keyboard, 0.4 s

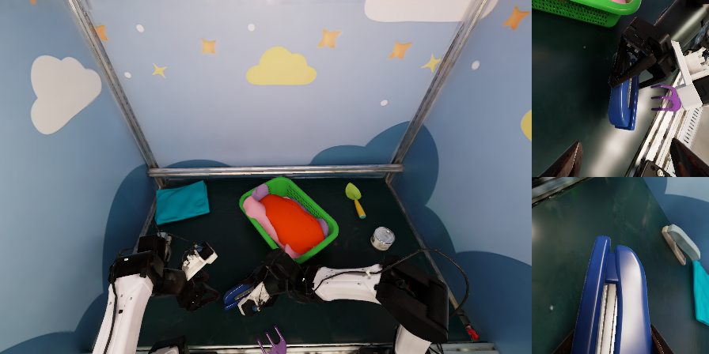R -69 766 257, -81 59 5, -42 -63 65, 50. L -163 667 232, 66 74 16, 56 -33 -76, 77. Camera 849, -1 71 70, 100 1 0

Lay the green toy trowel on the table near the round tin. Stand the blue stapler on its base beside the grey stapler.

R> d2 r11 i8 q2 j4 x42 L> d6 r4 s3 q1 l1
